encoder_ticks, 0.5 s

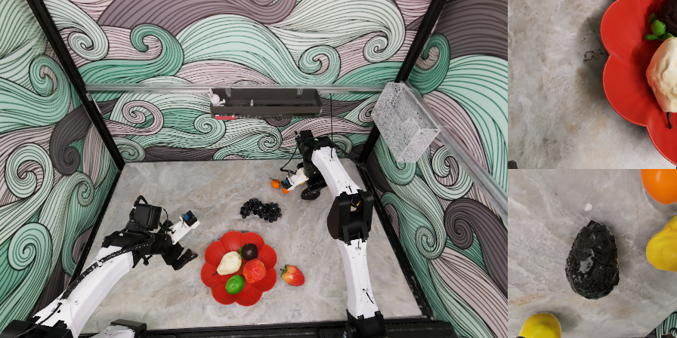R joints 10 141 139 -79 14 -98, 509 -255 124, 21 -22 -95, 94 30 14, 79. L joints -10 66 42 -36 24 36, 259 188 133, 38 -48 -79, -80 -60 -1, 93. Camera -124 9 886, 68 -4 -73, -4 -100 2
2164,3651,3635,1146,2211,936,79,1938,2802,2530,1635,2322,2463,93

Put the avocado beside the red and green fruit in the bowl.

2164,3651,3635,1146,2211,936,78,2077,2788,2566,1499,2403,2645,94
